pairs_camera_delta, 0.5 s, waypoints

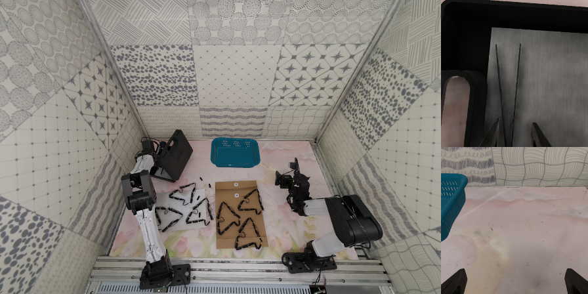R 352 142 956, 2 -46 89, 100 1 -2, 93. L -336 91 1086, 15 14 98, 97 16 -17, 31. Camera 915, -1 -65 -76

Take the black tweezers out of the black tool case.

R: position x=+0 y=+0 z=+0 | L: position x=-6 y=-16 z=-1 rotation rx=+2.3 ry=-1.9 rz=+0.4 grip=+1
